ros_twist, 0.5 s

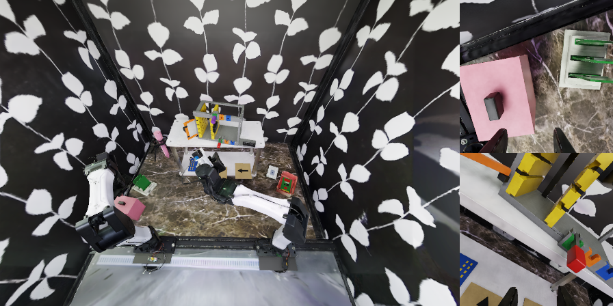R 320 21 341, 99 6 -15, 14 -82 55, 35. L 209 472 185, 7 23 -97, 95 -32 -1, 39. Camera -125 -57 908, 64 0 -77, 2 -100 2

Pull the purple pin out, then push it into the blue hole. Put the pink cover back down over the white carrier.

right_twist: {linear: {x: 0.005, y: 0.001, z: 0.119}, angular: {x: 0.47, y: -0.26, z: -0.19}}
right_gripper: {position: 0.036}
left_twist: {linear: {x: -0.062, y: -0.002, z: -0.026}, angular: {x: 0.06, y: -0.03, z: 0.12}}
left_gripper: {position: 0.040}
